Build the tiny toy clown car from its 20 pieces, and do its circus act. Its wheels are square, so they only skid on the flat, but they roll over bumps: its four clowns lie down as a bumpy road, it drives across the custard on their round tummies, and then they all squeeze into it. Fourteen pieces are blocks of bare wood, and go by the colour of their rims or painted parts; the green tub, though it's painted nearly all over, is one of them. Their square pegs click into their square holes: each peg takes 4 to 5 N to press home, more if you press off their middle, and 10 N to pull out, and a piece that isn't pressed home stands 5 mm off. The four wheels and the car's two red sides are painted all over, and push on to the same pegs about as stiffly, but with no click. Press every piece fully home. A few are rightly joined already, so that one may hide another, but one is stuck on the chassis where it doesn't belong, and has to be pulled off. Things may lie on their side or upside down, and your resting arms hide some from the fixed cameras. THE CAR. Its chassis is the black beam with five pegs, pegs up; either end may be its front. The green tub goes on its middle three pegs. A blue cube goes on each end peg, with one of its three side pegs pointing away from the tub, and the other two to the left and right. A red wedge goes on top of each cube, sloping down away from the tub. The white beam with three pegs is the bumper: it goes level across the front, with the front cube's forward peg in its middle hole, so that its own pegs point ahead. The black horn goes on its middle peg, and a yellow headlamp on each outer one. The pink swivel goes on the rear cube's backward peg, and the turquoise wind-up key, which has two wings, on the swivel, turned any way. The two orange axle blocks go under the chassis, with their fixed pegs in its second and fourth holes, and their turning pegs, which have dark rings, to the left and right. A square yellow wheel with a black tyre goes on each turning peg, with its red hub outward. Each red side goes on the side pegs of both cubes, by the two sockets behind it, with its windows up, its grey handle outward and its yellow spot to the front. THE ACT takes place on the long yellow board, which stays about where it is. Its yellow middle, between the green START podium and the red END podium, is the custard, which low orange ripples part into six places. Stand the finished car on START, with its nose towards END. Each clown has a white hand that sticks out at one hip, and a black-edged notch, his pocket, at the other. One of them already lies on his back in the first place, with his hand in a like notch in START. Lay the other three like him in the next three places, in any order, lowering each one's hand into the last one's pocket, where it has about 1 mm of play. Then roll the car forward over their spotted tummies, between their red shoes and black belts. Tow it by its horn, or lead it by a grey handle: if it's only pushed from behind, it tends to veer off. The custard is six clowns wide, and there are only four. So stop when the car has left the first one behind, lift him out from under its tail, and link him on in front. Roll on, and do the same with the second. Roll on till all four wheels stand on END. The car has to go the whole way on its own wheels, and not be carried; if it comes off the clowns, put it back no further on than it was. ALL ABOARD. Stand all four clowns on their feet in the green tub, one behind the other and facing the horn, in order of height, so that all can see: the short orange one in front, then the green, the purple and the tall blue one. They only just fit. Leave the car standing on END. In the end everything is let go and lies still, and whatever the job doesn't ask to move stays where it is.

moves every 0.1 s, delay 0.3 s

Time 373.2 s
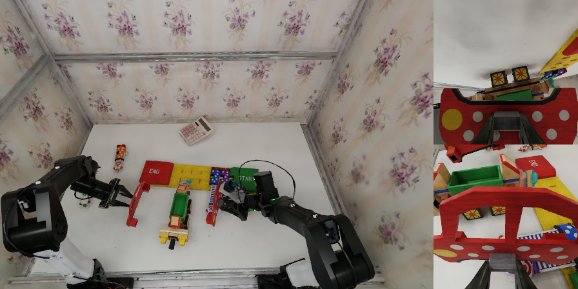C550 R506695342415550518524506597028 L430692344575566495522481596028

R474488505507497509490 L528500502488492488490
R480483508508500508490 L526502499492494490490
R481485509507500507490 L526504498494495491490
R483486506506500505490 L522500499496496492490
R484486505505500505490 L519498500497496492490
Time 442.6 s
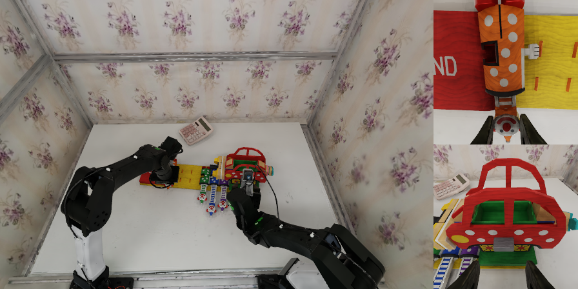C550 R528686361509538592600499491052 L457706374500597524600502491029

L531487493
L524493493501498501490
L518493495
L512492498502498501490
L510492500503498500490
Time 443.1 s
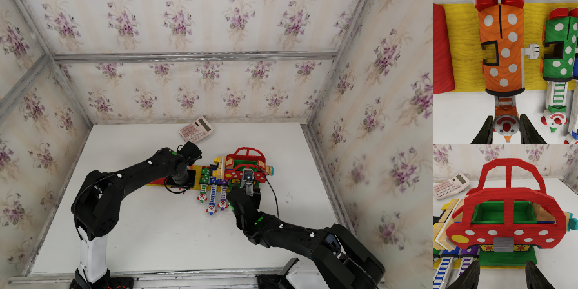C550 R528686361509538592600499491052 L473703368504597525599500487029

L508493501503498500490
L507495502503498500490
L508495502
L506496504503499499490
L504497506503499499490
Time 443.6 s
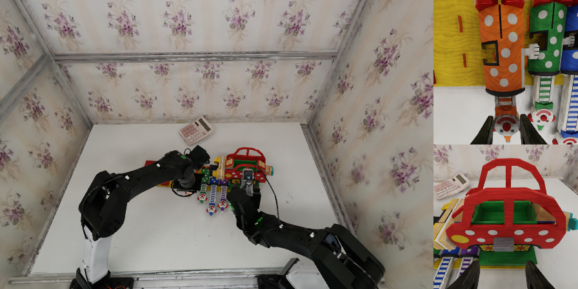C550 R528686361509538592600499491052 L478705365502597523599501487029

L503498507504499499490
L502498506503499499490
L501497505503499499490
L499497504
L499497503
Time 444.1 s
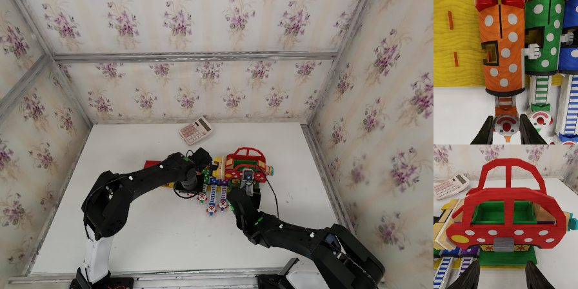C550 R528686361509538592600499491052 L480706365503597524599500487029

L498497502
L499496502
L498496502
L498496502
L498496502
L499496502
L499496502
L499496502
L498495503
L498495503
L499496502
L499495502
L499495502
L499496502
L499495502
L499495502
L498496503
L498496503
L499496502
L499495502
L499496502
L498496505502500501490
L498496508
L498496509502501502490
L500495511502502502490
L500492514502504502490
L500493511502503501490
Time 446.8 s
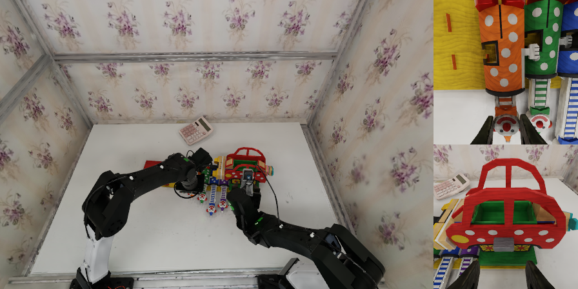C550 R528686361509538592600499491052 L480707366502597524599501487029

L498493508
L498493505
L498493505
L498493505
L498493505
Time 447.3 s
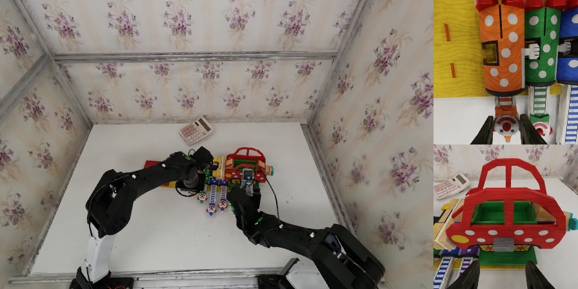C550 R528686361509538592600499491052 L481707368502597525599502485029

L498493505
L498493505
L499494504
L499496502
L500497500
L500497500
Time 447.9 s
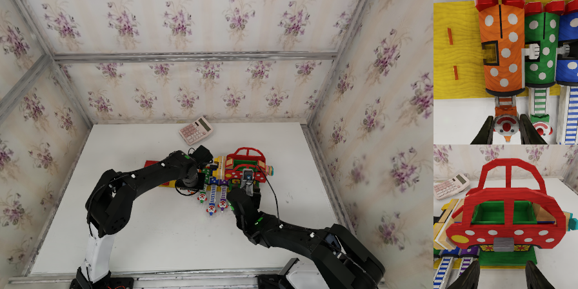C550 R528686361509538592600499491052 L481706369502597526599502484029

L500497501
L500498501
L500497501
L501497501
L501498501
L501498501
L500498501
L500498501
L501498501
L501498501
L500498501
L501498501
L501498501
L502498500
L504498499
L503498499
L503498499
L503498499
L503498499
L503498499
L503498499
L503498499
L502499500
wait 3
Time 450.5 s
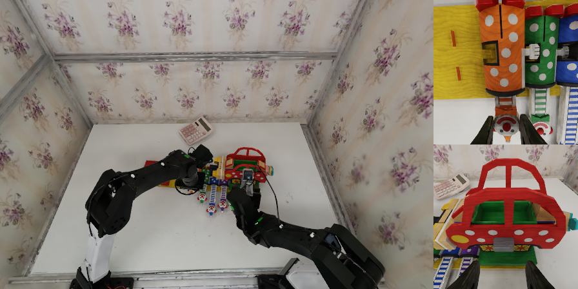C550 R528686361509538592600499491052 L480706369502596526599503484029

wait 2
L500502499499501500490
L500505499
L499507499499501501490
L499509498498500502490
L499511498498500502490
L499511498498501502490
L498509498498500502490
L498509499
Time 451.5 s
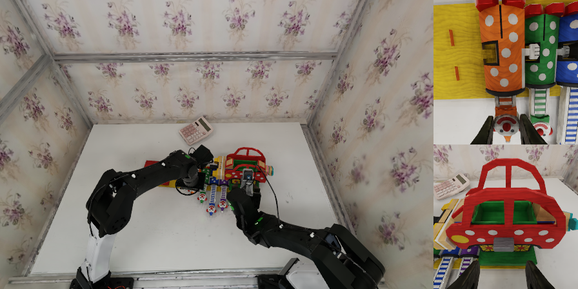C550 R528686361509538592600499491052 L481707369501597526599503484029

L498509498498500502490
L498510498
L498508498
L499506499
L499504499
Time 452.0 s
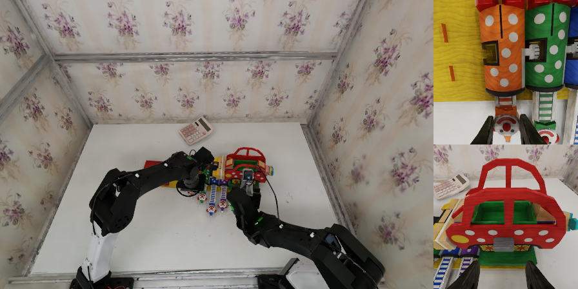C550 R528686361509538592600499491052 L480710368499597524599505484029

L499504499
L499504499
L499504499
L499504499
L499504499
L499504499
L499504499
L499504499
L499504499
L499503498
L499503498
L499503498
L499503498
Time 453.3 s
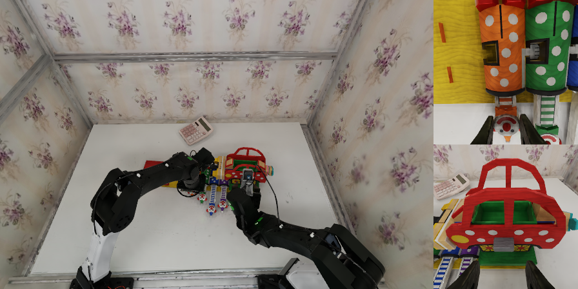C550 R528686361509538592600499491052 L480711369499597524599505484029

L499503498
L499503498
L499503498
L499503498
L499503498
L499503498
L499503498
L499503498
L499502498
R499499496 L499502498498500500514
R498498492500499499500 L499502498498501500514
R499499496 L499502498498501500512
R501500501 L500498498
R502500502 L501494499
L501493499
L501485497
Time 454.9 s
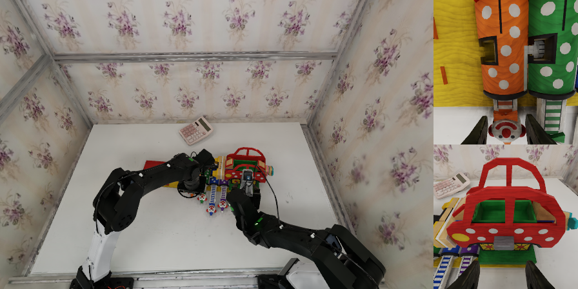C550 R528686361509538592600498491052 L480713368498598522599506484042

L501478495
L501470494
L502462495
L503451494502500498500
L503442493503500497500
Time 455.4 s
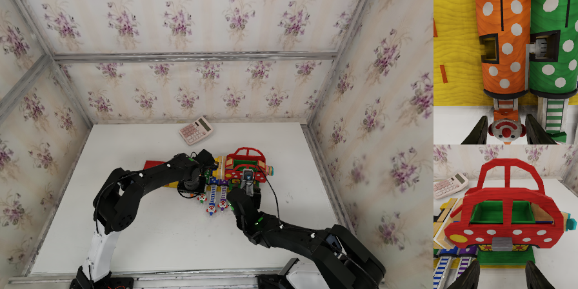C550 R529686361510538592600498490052 L480713367497598521598507484042

R500502500 L492438491505499496500
R501502500 L480437489506497494500
R501502499 L477445489506497494500
R501503499 L469456487505496495500
R501503499 L463465488505495495500
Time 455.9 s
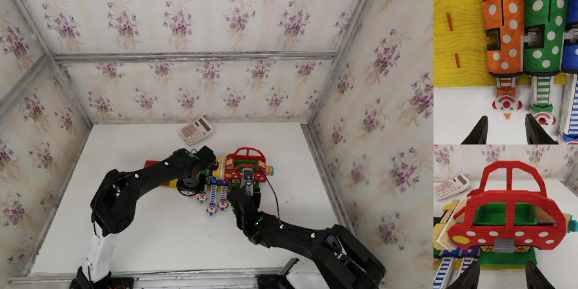C550 R528686361509537592600499491052 L479704365496598520598507483042

R501503499 L460470486505495495500
R501503499 L462466489507496493500
R501503498 L465463491509497491500
R501503498 L466465491509498491500
R501503498 L465467491509498491500
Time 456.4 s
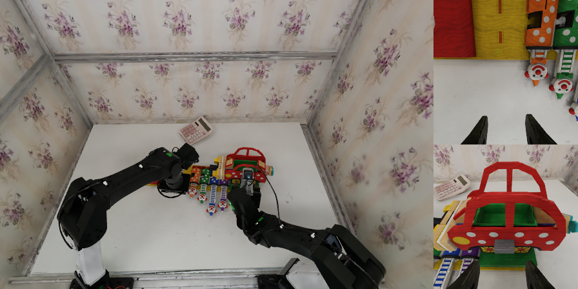C550 R528685362508537592600499491052 L465694358497598521599506490042

R501503498 L466469490509498492500
R501503498 L468471490508499493500
R501503498 L472472491508500493500
R501503499 L476475492507500494500
R501502499 L480478492506501495500
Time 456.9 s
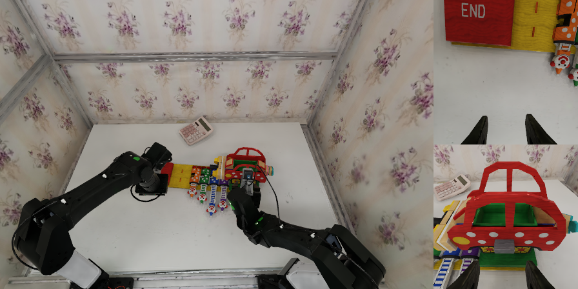C550 R528685362508537592600499491052 L449686353501596527600499497042

L487482494505502496500
L489484494505502497500
L490485494504502497500
L490484494504501497500
L490483494505501497500
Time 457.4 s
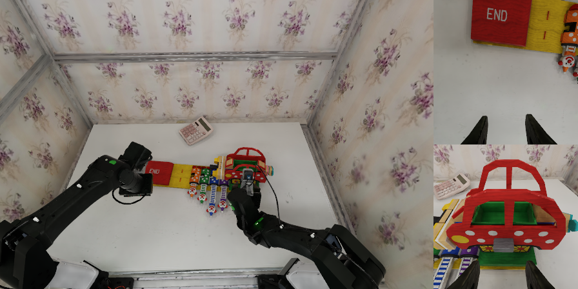C550 R528686361509538592600499491052 L440681351505595531600495500042

L493485495505501497500
L493486494504501497500
L493486495504501497500
L492485495504501497500
L494486495505501497500
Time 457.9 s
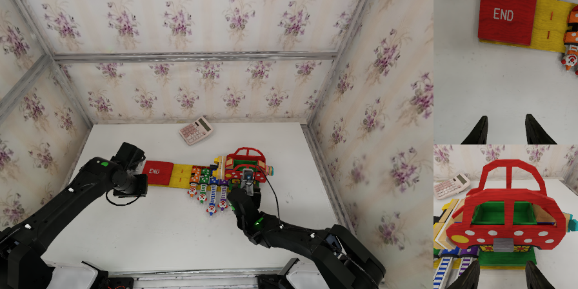C550 R528686361509538592600499491052 L436680350506594532600494500042

L497486496505502498500
L499488496504502498500
L500488498504502498500
L500488498504502498500
L499488498504501498500
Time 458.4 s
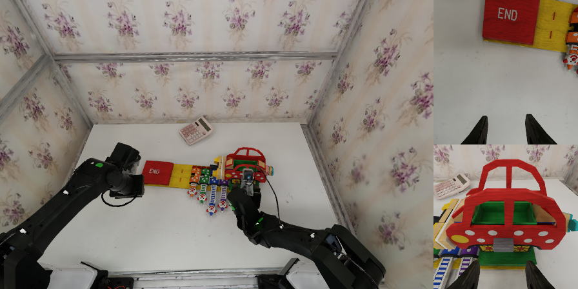C550 R528686361509538592600499491052 L435679349506594533600493501042

L499488498504501498500
L500488498504501498500
L500488498504501498500
L500488498504501498500
L499488498504501498500
L500488498504501498500
L500489499504501498500
L500490499504501498500
L500491499503501498500
L500491500503501498500
L500491500503501498500
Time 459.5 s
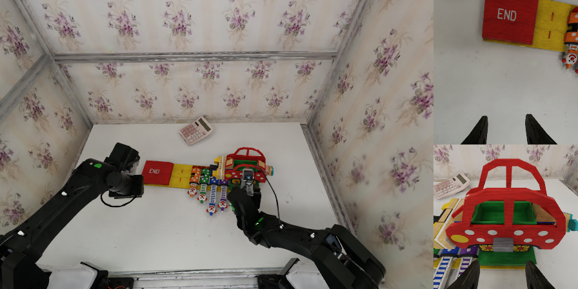C550 R529686361509538592600498491052 L435678349507594533600493500042

L499491500503501499500
L499491500503501499500
L499491500503501499500
L499491500503501498500
L500491500503501498500
L500491500504501498500
L500491500504501499500
L500491500504501499500
L500491500503501499500
R500503505 L500491500503501499500
R501505510500501499500 L500491500503501499500
R501505512 L500491500504501499500
R500500514 L500491500504501499500
R496494514504499502500 L500492501503501499500
R495492515504498502500 L500493501503501499500
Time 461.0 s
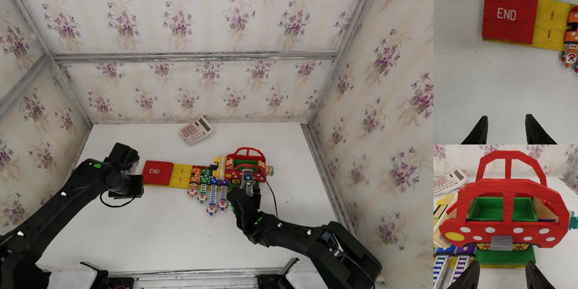C550 R529689362511540591599496490052 L434678348507594533600493500042

R494491513504498503500 L500494501
R494490514504498503500 L500494501
R493490515504498503500 L500494501
R493490513504498503500 L500494501
R492487512504498504500 L500494501
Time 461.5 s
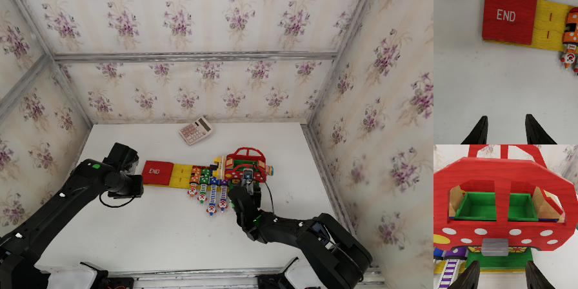C550 R531692365513540591599494489052 L434678348507594534600492500042

R492485510505498504500 L500494501
R492485510505498504500 L500496501
R493486509504499504500 L500498501
R493487509504499503500
R494487509504499503500
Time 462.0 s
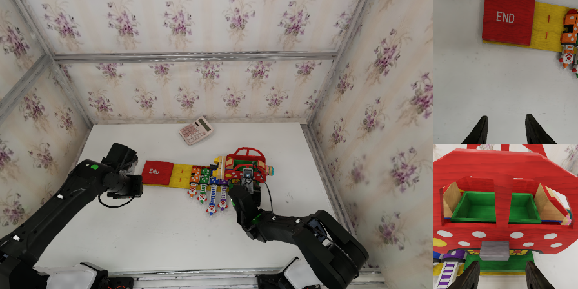C550 R531693366512541591599493490052 L434677348508593535600492499042

R494487508504499503500
R494487508504499503500
R494487508504499503500
R494487508504499503500
R494487508504499503500
R494488508503499503500
R496492505502499502500
R498497503
R499499501
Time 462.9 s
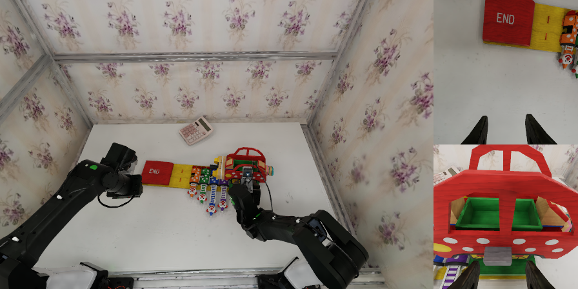C550 R530691367511539591599495490052 L434676348508593536600492499042

hold
hold
R499500500500500501460
R499500500500500501460
R499500500500500501467
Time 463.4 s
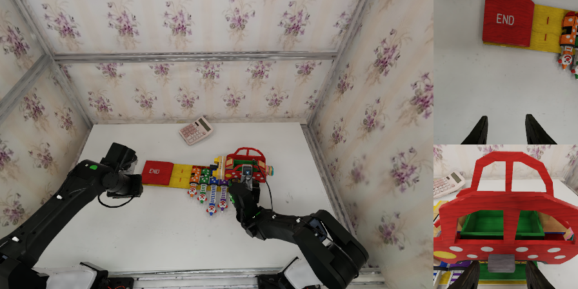C550 R529690368510538592599496490052 L434676348508593536600492499042

R499500500500500501474
R499499500500500501474
R499500500500500500474
hold
hold
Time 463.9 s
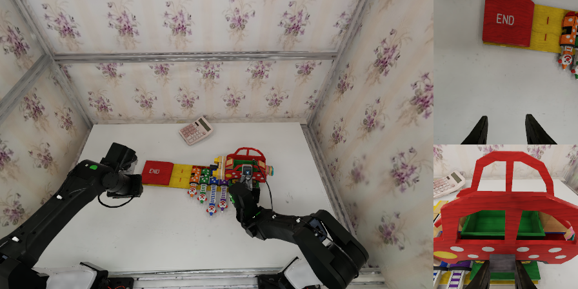C550 R529690368510538592599496490028 L434676348508593536600492499042

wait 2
R496501500500500501490
R492502500
R488502500500499502490
R484502500500499503490
R480502499500499503490
R477502499500498503490
R476502499499498502490
R476502499499498503490
R473501500499498505490
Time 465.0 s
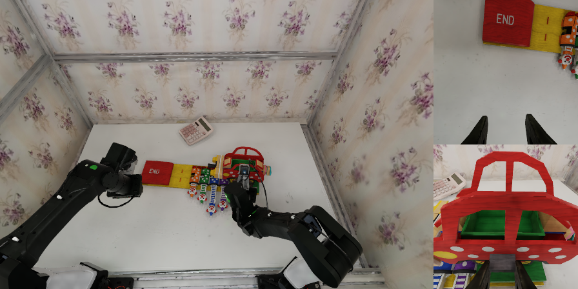C550 R526690369512537592599496489028 L434676348508593536600492499042

R472502499499497504490
R474504498498497502490
R476502499499498504490
R476503498499498503490
R478504498
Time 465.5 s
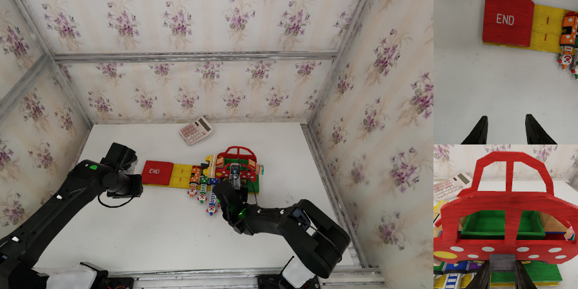C550 R518690370512537592599496489028 L434676348508593536600492499042

R480503498
R477504498
R476504498498498501490
R479502498
R480502498
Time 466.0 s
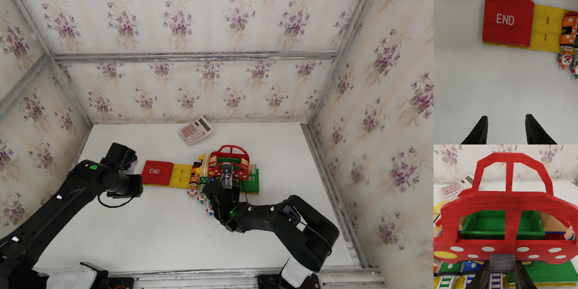C550 R511690370511537592599497490028 L434676348508593536600492499042

R477503498499499503490
R476504498498498504490
R477503498498499503490
R479502498
R480503498
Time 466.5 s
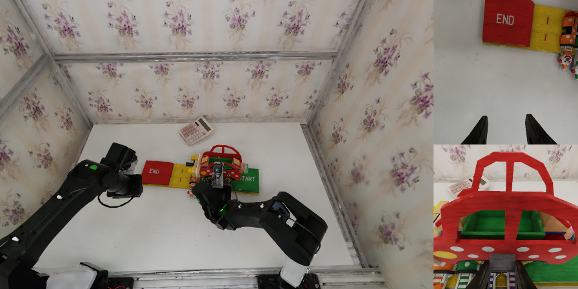C550 R504690371510537592599497490028 L434676348508593536600492499042

R483502498
R483503498
R485504497
R487504497
R491502497
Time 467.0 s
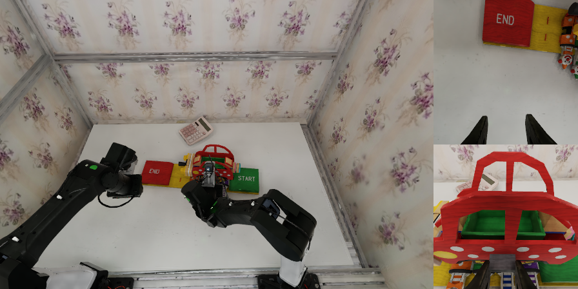C550 R496690372510538592600497491028 L434676348508593536600492499042

R491503498
R492503497
R492503497
R493503497
R495504497
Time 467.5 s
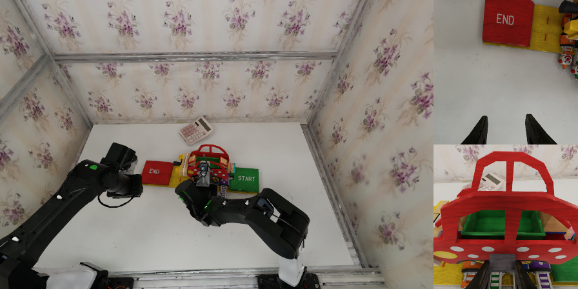C550 R491690372508538592600499491028 L434676348508593536600492499042

R497504497
R499503497
R500503497
R500503497
R500503497
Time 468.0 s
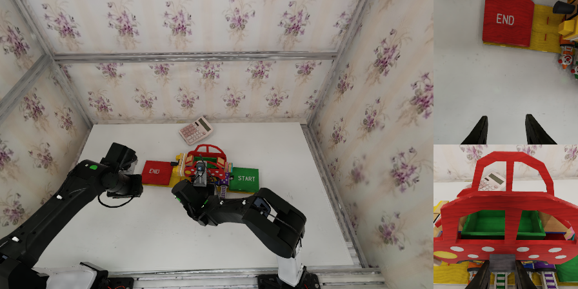C550 R489690372508538592600498492028 L434676348508593536600492499042

R500503497
R500503497
R500503497
R501503498
R502503499
R503503499
R503503499
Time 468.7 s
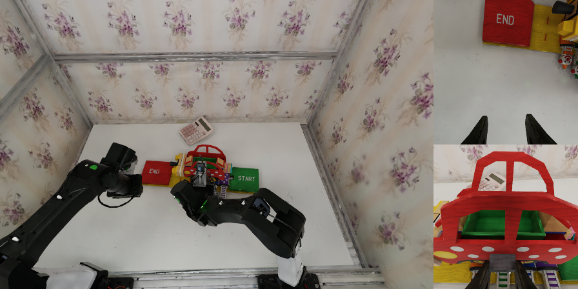C550 R489690371508538592600500492028 L434676348508593536600492499042

R503503499
R503503499
R503503499
R503503499
R503503499
R503502499
R502502499
R503502500
R502502499
R502502499
R502502499
R502503499
R503501501
R503500503500501500490
R503500503
R502500503
R502500502500500500524
R501500502500500500524
R501500502500500500520
R501500501
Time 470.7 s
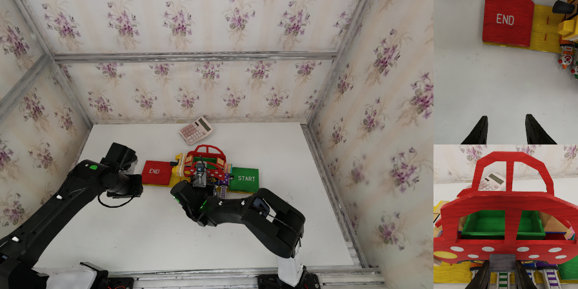C550 R489690371508538592600500491028 L434676348508593536600492499042

R501499501
R502499502
R502499502
R502499502
R501499502
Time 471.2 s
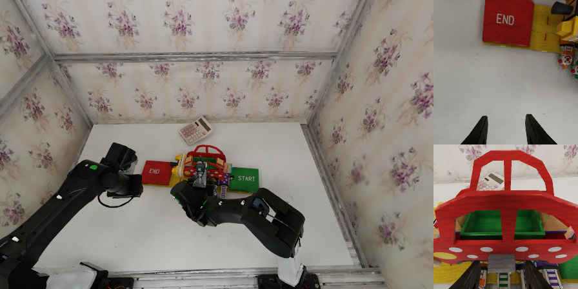C550 R489690371508538592600501491050 L434676348508593536600492499042

R501499502
R499493490
R497487479
R504480469499500500500
R510471463498501502500
R516469473499502503500
R531478480496505503500 L513504500502500500488
R544490485492506502500 L526508501505501500488
R553496486488506502500 L537511501507501500494
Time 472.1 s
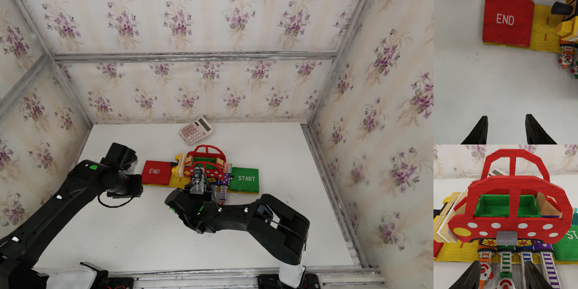C550 R487687362506540591600501493050 L434676348508593536600492499042

R554496488487506504500 L540512504509499500500
R550497488486504505500 L539511509511497501500
R547500487486503505500 L540513511511495501500
R535504488488501503500 L528511511509495501500
R534504488488501504500 L528510511509494501500
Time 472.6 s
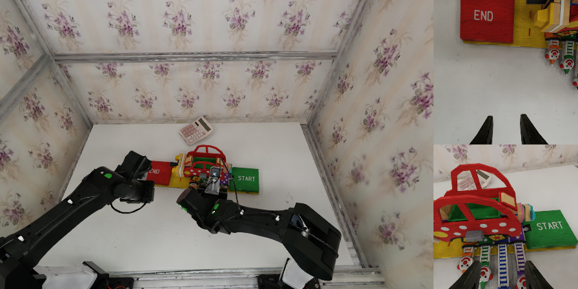C550 R502680357512548587599506484050 L446680346511591540599492492030

R536504487487501504500 L531510511511495501500
R543503486486502505500 L538513510512496501500
R533501488489501505500 L530511508509496501500
R531502487488500505500 L528510510510495500500
R533505486487499505500 L531509511511495500500
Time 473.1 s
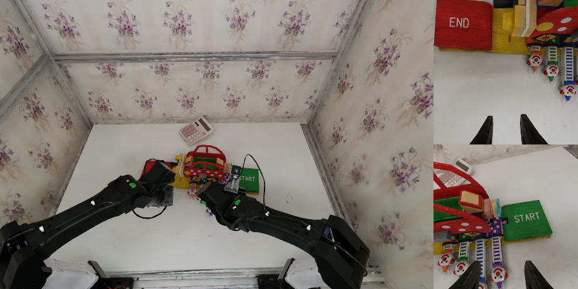C550 R517680354514559580597509477050 L460684347510587548599494491030

R541505485486500505500 L539511510512496501500
R531504486489498503500 L532508508510497500500
R528504485488497503500 L533504510511496499500
R529506484487496503500 L537499513513496498500
R537504484486498505500 L545502513514497498500
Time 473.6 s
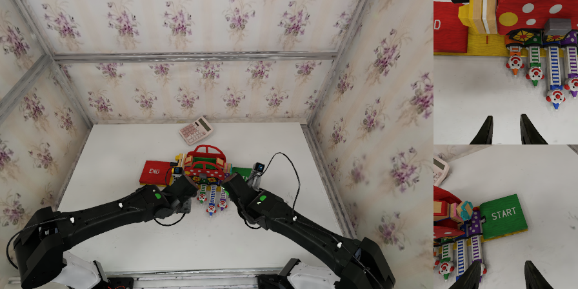C550 R532678352514568572593515468050 L474691346508583554599498489030

R527502485489497504500 L536502509511497499500
R524503485489495504500 L534503509511497499500
R525502485488494505500 L536502510512496499500
R533498486488496506500 L544505511513497499500
R521495488492495505500 L534504508511498499500
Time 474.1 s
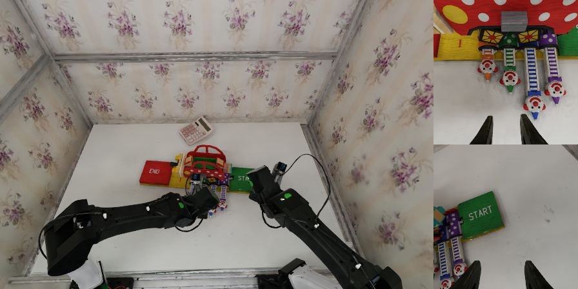C550 R546678349514578561591515460050 L488696347508578562599499487030

R513492490494493506500 L530504507511498499500
R510493491494492506500 L527501508510497499500
R515492492495494506500 L529501510510497499500
R510492494497493505500 L523502507509497500500
R505493495498492504500 L518503505508497500500
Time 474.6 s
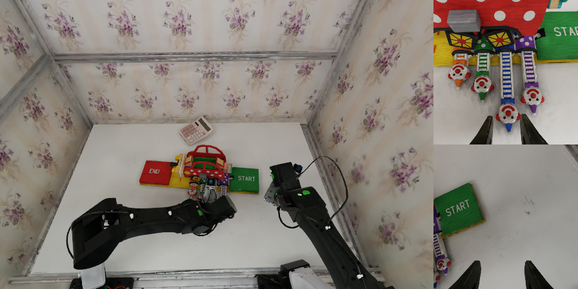C550 R558679345513586550588514454050 L500699348509572569599501486030

R504494496498493504500 L516502506507497500500
R504493497499494504500 L516502507507497500500
R504493498499494503500 L514503506506498500500
R500493499500494503500 L510502504505498500500
R500493499500494503500 L507502506505498500500
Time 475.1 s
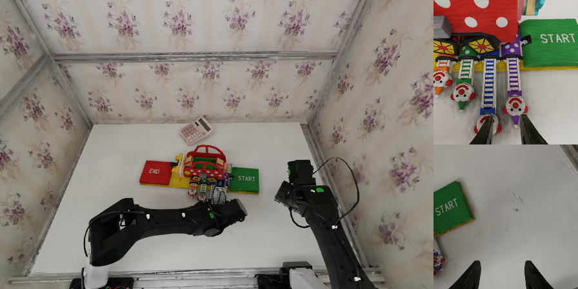C550 R565679343510590543586514451050 L508701350509568573599501487030

R501493500501495503500 L506502508505498500500
R503493499501495503500 L505504510504497500500
R502493500501495503500 L505505510504498500500
R499493500501495502500 L505503508504498501500
R497493501502495502500 L503501507504498501500
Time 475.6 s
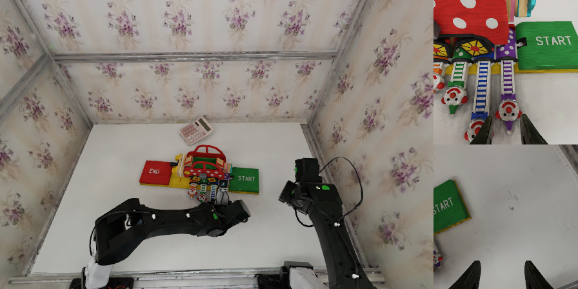C550 R568678342508591541586514451050 L510702350509566574599501487030

R496494501503495502500 L502501507503498501500
R496493502503495502500 L502501506503498501500
R496493502503495502500 L502501506503498501500
R496493502503495502500 L502501506503498501500
R496493502503495502500 L502501506503498501500
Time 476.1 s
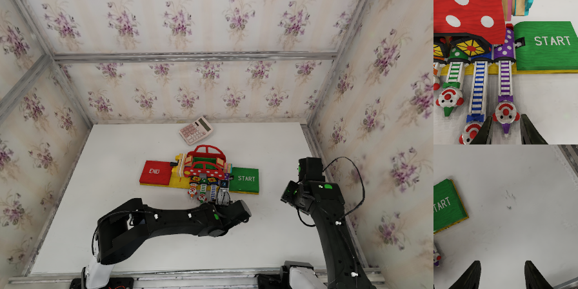C550 R569678342507592539586514451050 L511702351509566575599500487030

R497493502503496501500 L502501506503498501500
R497493502503496501500 L501501505503498501500
R497493502503496501500 L499500504
R497493502503496501500 L499499502
R497493502503496501500 L500498502
R497494502503496502500
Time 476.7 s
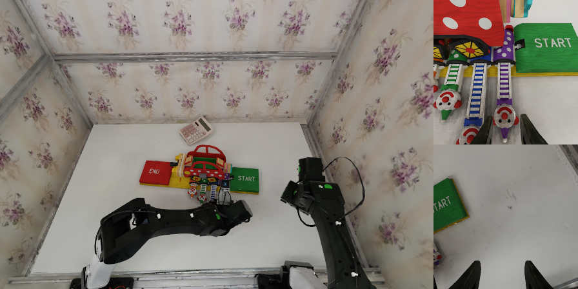C550 R568678342507592539586514451050 L511703352508565576599501489030

R498495501502497501500
R499496500
R499497500
R499497500
R499497500
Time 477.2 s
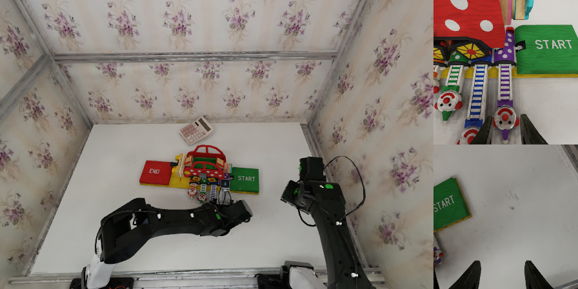C550 R568677342505591540588515454050 L511703352508564576599501489030

R499498500
R499498500
R499498500
R499498500
R499498500
R499498500
R499498500
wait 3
L500505506
